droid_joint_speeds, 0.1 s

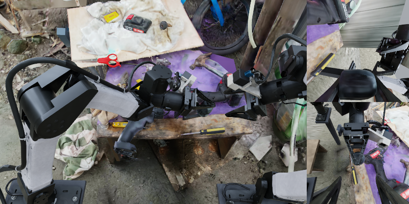R joints -8 79 58 -67 -50 -93, 242 -216 173, 14 75 -65, 99 -11 9, 69. L joints -50 119 62 38 43 -73, 247 -160 131, -7 -97 -22, -10 -22 97, 54. Camera -117 -5 703, 56 1 -83, 2 -100 0

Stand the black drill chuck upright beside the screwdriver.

[0.01, -0.03, -0.02, 0.04, 0.01, 0.07, 0.23, 0.00, 0.00, 0.00, 0.01, 0.00, 0.00, 0.53]
